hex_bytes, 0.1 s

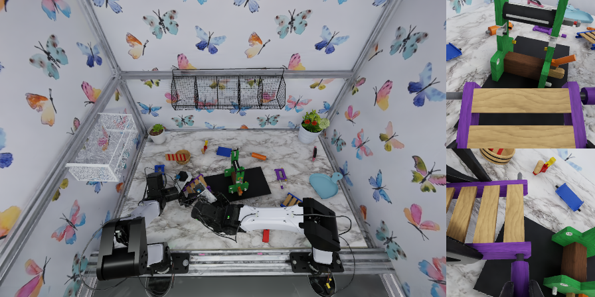R -50 737 347, -22 53 82, 79 -39 47, 13. L -120 761 393, 85 31 43, 48 -9 -87, 83. Camera 881, 0 78 63, 100 0 0

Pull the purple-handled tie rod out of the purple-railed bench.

7BB8067817F48087F6FFF80A8118017E480B80A8E2
